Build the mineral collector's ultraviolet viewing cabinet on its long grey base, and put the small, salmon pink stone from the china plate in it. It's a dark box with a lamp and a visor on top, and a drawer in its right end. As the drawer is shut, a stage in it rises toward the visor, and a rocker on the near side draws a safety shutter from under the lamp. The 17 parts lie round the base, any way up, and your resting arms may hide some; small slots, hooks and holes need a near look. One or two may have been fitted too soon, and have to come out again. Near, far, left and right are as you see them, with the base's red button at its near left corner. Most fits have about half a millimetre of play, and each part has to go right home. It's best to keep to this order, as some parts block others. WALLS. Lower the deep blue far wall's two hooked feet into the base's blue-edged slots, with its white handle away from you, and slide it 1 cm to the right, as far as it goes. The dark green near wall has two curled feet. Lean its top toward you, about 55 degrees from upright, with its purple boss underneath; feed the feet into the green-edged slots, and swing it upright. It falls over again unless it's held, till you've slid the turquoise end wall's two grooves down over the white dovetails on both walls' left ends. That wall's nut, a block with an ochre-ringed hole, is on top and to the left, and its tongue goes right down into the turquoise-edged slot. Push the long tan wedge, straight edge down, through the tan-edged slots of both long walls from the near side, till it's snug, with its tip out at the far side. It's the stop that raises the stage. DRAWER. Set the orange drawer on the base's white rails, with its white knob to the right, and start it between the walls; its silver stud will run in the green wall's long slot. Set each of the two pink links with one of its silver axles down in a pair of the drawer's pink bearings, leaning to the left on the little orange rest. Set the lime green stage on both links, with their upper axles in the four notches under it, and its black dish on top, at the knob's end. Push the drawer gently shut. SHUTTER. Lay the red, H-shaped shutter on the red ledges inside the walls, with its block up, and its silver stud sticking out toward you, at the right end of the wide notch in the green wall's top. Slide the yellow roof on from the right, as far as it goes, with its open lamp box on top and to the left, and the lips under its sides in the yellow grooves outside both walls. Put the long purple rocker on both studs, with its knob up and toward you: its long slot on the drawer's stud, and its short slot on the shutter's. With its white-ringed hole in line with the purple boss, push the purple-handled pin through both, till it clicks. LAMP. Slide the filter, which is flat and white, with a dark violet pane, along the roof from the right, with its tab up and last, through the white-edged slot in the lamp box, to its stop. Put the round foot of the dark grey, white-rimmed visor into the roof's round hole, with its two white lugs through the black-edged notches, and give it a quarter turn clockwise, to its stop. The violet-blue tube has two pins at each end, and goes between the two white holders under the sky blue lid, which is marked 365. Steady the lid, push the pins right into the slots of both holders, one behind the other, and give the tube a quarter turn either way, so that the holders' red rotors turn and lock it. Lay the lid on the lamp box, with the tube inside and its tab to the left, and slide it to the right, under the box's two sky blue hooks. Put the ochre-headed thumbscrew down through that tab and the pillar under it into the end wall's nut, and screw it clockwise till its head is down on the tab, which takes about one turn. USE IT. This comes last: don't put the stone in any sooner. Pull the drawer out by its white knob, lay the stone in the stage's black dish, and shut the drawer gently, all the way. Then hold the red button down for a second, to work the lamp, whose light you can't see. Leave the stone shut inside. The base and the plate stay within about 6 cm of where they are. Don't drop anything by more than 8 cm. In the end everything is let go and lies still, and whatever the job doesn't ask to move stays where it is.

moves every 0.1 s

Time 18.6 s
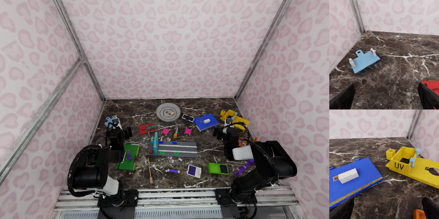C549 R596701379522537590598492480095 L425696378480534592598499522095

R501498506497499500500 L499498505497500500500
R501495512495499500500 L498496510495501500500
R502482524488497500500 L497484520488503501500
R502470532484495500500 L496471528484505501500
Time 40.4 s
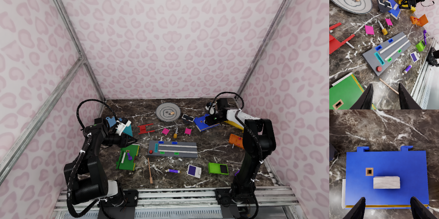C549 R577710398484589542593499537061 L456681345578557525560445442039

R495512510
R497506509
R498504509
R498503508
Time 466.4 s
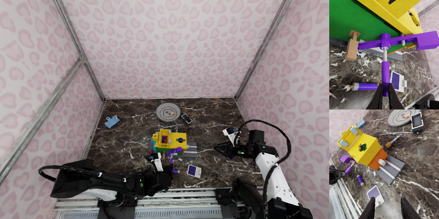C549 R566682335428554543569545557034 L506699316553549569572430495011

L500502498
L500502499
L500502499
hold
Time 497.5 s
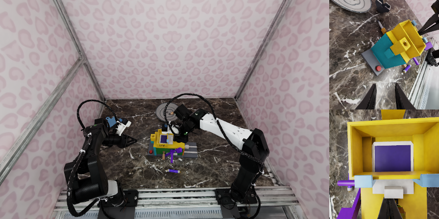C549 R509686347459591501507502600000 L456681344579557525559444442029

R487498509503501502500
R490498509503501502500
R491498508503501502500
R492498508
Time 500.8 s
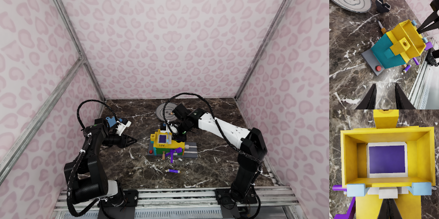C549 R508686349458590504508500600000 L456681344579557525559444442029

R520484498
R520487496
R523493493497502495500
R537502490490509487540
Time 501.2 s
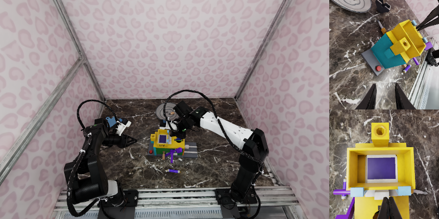C549 R505681351451587507507496600007 L456681344579557525559444442029

R548506489484516480540
R552498509483526479540
R554496529483534477519
R554503555486540480512
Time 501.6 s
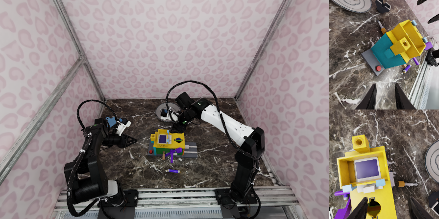C549 R507671362453587514526499596056 L456681344579557525559444442029

R554509568488542483500
R556527569490541486500
R556541567491539488500
R559562550488535486500
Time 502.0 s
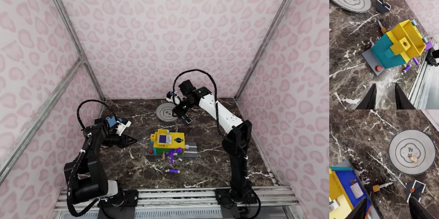C549 R514673389460587529559500581057 L456681344579557525559444442029

R559573542487533486500
R560577528486529486500
R562578517485526486500
R559573505484522486500
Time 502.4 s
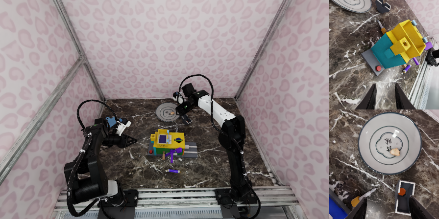C549 R524690403469589533576502565057 L456681344579557525559444442029

R555566498483518486500
R548553490484514486500
R544544484485511486500
R539535479485508487500
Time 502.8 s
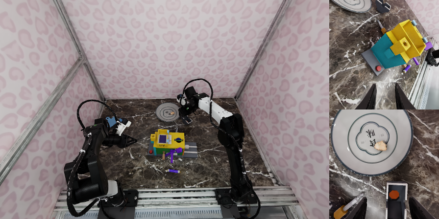C549 R530699407474591533582503557057 L456681344579557525559444442029

R536530478486507487500
R534528478486506488500
R534528477486506487500
R534528477486506487500
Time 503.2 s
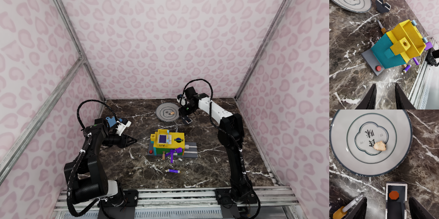C549 R530700407474591533583503556057 L456681344579557525559444442029

R534529476486505487500
R531526476486504488500
R526521478487503490500
R517513481490502493500
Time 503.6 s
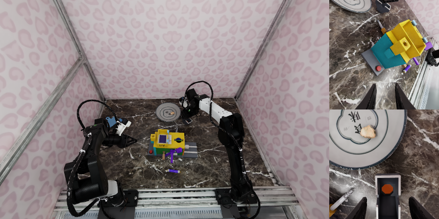C549 R536705405483594528585500553057 L456681344579557525559444442029

R509507482492500496500
R505503486494500498500
R502501490496500499500
R500498494
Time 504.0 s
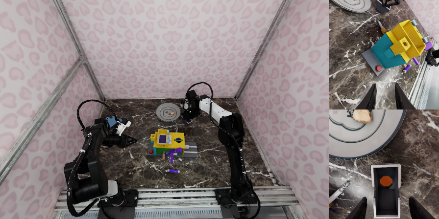C549 R539707402486596523585500552057 L456681344579557525559444442029

R499497497
R499496499
R499496501
R498495502
R498495502
R498495502
R498495502
R499495502
R499495502
R495500508503499502500
R491505514506499503500
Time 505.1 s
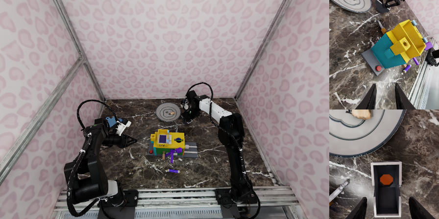C549 R539708401486597522585500552057 L456681344579557525559444442029

R491505513506499503500
R492513509503499502500
R494519503
R494522501498499500500
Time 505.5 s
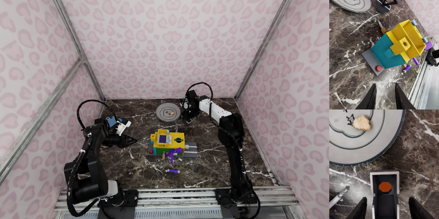C549 R538708404484595527585499552057 L456681344579557525559444442029

R495524499497499499500
R495525499497499499500
R495527499497499499500
R496529500497499499500
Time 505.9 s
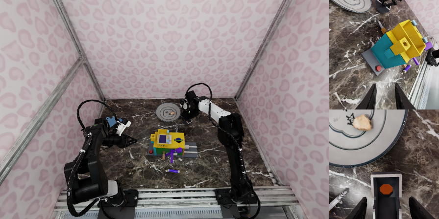C549 R537709404484595527585499552057 L456681344579557525559444442029

R497527499496499499500
R498528498496499498500
R498528497495499498500
R498525497496499499500
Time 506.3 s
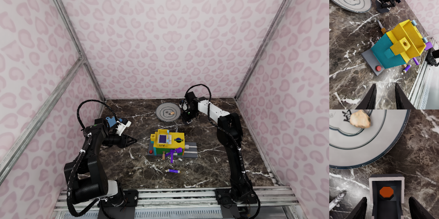C549 R537712404485595526585500552057 L456681344579557525559444442029

R498523497496499499500
R498520498497499499500
R498520498497499499500
R498520498497499499500
R498520498497499499500
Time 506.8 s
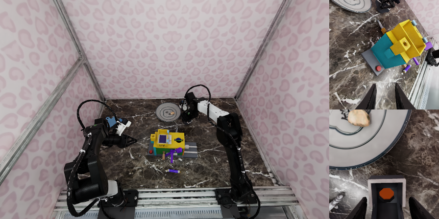C549 R537714404485596525585500552057 L456681344579557525559444442029

R498518497497499499500
R498511497
R498504498
hold
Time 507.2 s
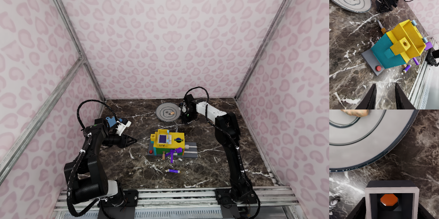C549 R536718404486596522585500553057 L456681344579557525559444442029

hold
hold
R500499500500500500460
R500499500500500500460
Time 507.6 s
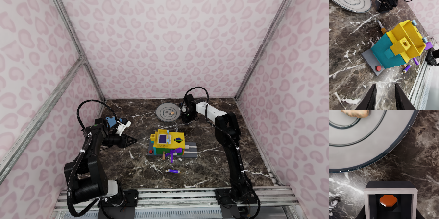C549 R536717404486596523585500553040 L456681344579557525559444442029

R500499500500500500460
R501499500500500500461
R500499500500500500461
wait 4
R504494491496500498490
R508488481492500497490
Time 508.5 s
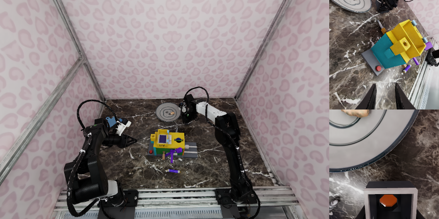C549 R536717403486597522585500553040 L456681344579557525559444442029

R504473481493495497490
R500459483495491498490
R488444477498484500490
R478436468500477501490
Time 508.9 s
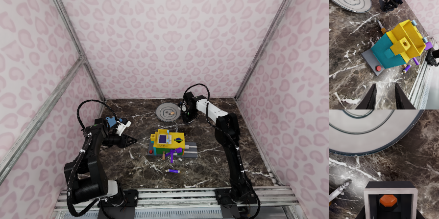C549 R536711398487598515580502560040 L456681344579557525559444442029

R471431454501472501490
R468424448503469502490
R468422447506467505490
R470425447508465506490
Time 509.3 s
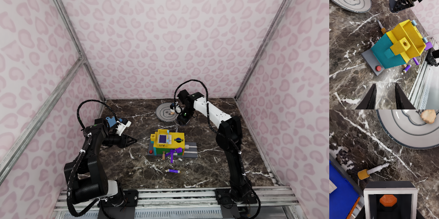C549 R524693383482598511558502581040 L456681344579557525559444442029

R474439441508464506490
R477452434507463505490
R484470430504465503490
R487479433504468503490
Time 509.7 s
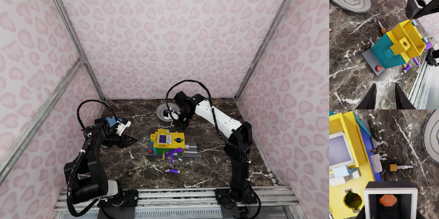C549 R516682363475597507526500597040 L456681344579557525559444442029

R494489446503476503490
R498495459503483504490
R501498477502491503490
R503501487501495502490
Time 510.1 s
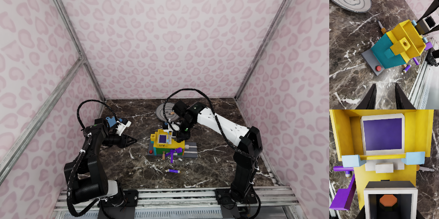C549 R516684349475597501509502600040 L456681344579557525559444442029

R501496495502498503490
R500493497502498503490
R499489499503499504490
R500488499503499503490
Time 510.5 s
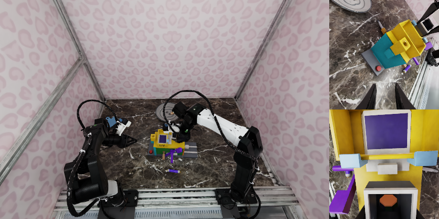C549 R516685348476597500508502600040 L456681344579557525559444442029

R500488499503499503490
R500488499503499503490
R500489499503499503490
R500492499
R500497499
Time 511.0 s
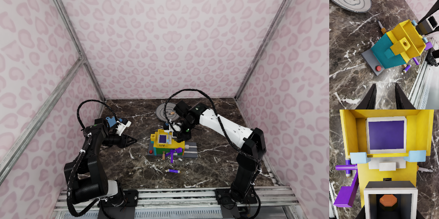C549 R516682348473596503508499600040 L456681344579557525559444442029

hold
R499503499
R499502499
R499502500
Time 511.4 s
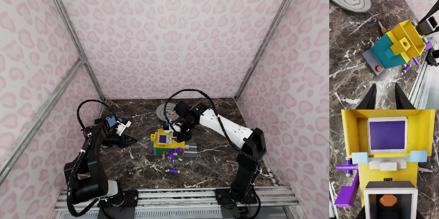C549 R516682348473596503507499600040 L456681344579557525559444442029

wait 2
R499503502
R498504504500500502490
R499506503
R501508502499500500490
R502506501
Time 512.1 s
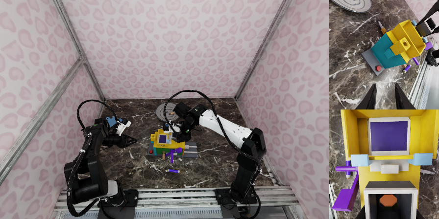C549 R516684348472596502506500600040 L456681344579557525559444442029

R502502502
R501504503
R501505504500501501490
R501507504
R501509503
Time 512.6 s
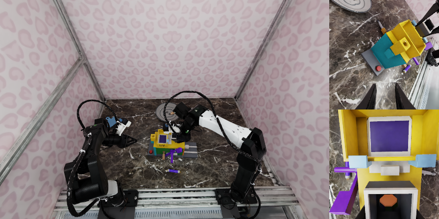C549 R515685348471596502506500600040 L456681344579557525559444442029

R502507501500501499490
R503509500
R504509501
R504509502
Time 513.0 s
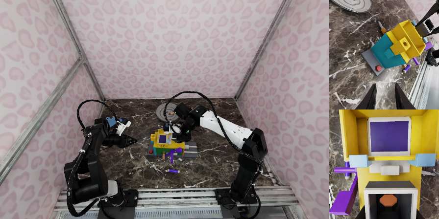C549 R515685348470595503506499600040 L456681344579557525559444442029

R504509502499501497490
R504509502498501497490
R504509502498501497490
R504509502498501497490
R503509501499501497490
R503509500499501497490
R503509500499501497490
R503509501499501497490
R503508501
R503508500
R502508500
R502508500
R502508500
R502508500
R502508500
R503507499498500497490
R504505497497500497490
R503502497498500497490
R502498499
R502496500499500498490
R502494501
